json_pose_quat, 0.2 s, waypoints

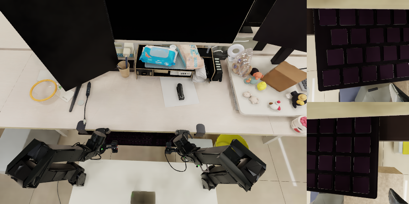R 183 -173 16, 43 20 -88, 2 -98 -21, 89. L 183 211 14, 41 -19 -89, -2 -98 19, 89. Camera -89 -45 980, 50 1 -86, 2 -100 0
{"right": {"position": [0.183, -0.173, 0.016], "rotation": [0.105, -0.969, 0.012, -0.222], "gripper": 0.089}, "left": {"position": [0.183, 0.211, 0.014], "rotation": [0.097, 0.973, 0.008, 0.211], "gripper": 0.089}}

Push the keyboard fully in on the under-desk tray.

{"right": {"position": [0.191, -0.169, 0.022], "rotation": [0.112, -0.965, 0.016, -0.239]}, "left": {"position": [0.193, 0.204, 0.022], "rotation": [0.110, 0.966, 0.004, 0.234]}}
